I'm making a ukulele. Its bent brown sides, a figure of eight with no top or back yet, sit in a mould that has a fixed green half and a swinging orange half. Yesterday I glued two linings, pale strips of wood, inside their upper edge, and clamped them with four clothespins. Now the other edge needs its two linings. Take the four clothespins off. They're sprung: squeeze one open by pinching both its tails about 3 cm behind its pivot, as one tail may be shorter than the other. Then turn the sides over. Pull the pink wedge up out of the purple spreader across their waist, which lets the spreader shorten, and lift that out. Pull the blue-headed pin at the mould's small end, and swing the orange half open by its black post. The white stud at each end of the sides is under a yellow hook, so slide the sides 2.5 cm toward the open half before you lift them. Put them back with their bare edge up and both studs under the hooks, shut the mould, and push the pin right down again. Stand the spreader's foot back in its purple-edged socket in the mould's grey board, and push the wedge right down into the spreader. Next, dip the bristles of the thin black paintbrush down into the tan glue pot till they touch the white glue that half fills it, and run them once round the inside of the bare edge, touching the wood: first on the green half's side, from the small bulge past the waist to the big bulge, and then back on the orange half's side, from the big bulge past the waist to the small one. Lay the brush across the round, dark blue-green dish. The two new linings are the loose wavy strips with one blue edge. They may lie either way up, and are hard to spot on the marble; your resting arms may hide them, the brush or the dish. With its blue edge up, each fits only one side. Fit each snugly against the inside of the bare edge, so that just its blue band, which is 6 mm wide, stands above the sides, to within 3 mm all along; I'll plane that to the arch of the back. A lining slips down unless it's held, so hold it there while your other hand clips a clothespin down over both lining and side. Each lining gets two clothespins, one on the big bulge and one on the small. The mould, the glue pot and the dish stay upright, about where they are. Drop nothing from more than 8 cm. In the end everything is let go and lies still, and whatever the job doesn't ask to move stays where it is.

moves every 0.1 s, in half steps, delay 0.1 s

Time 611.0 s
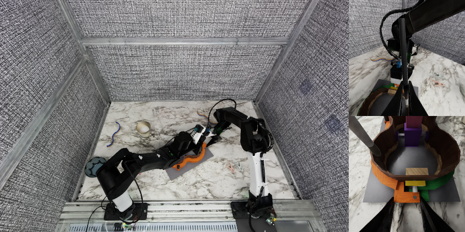C550 R546712373441573466450500587047 L537674361575529560564494423009

L497544472470508515492
L499540472473506512492
L499536472475506511492
L501534473477506511492
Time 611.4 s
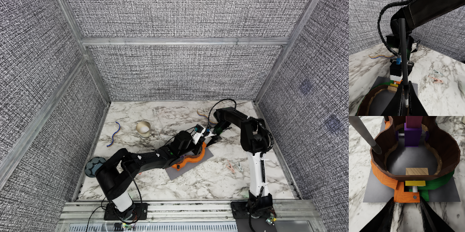C550 R546712373441573466450500587047 L537675361575532558563493423009

R503504499 L501534473478506509492
R501504498 L500532477480506510492
L498534480482504511492
L496532486486502510492
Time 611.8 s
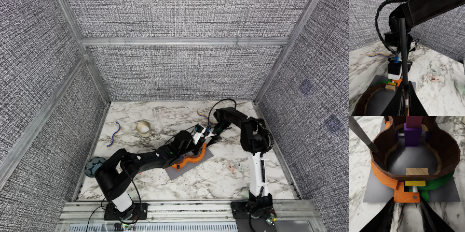C550 R546712373441573466450500587047 L537675359575535556562490422009

R503504499 L494530485487502508492
R503504499 L494530487489502509492
L496526488491502508492
L498522489492502506492
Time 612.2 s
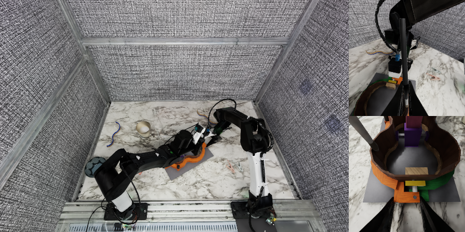C550 R546712373441573466450500587047 L536677359574538555563489423009

L499518489494502504492
L501514490495502502492
L503512492
R501504498 L503510492
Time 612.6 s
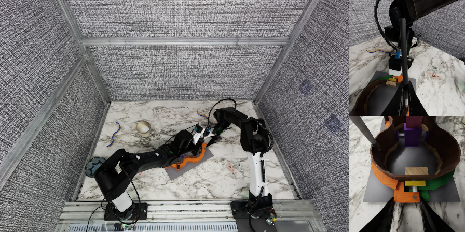C550 R546712373441573466450500587047 L536678359573540555563489423009

L503510492
L503510492
L503508492
L503508492
R503504499 L503508492
R503504499 L503508492
R503504499 L503508492
L502508494
R503504499 L502508494
L502506494
R503504499 L502506494
L503504497
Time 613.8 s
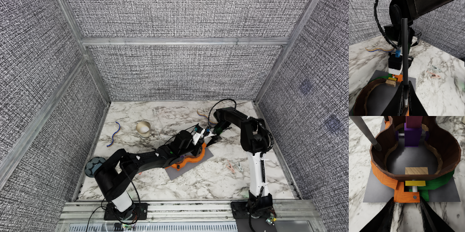C550 R546712373441573466450500587047 L535678359573541555563488424009

R501504498 L503504497
L503504497
L503502497
R503504499 L503504497
R503504499 L503504497
L503502497
L503502499
R503504499 L501502498
hold
R503504499 L487506495497502501492
L473506493497502503492
L466506495
L461500495
R501504498 L460494501
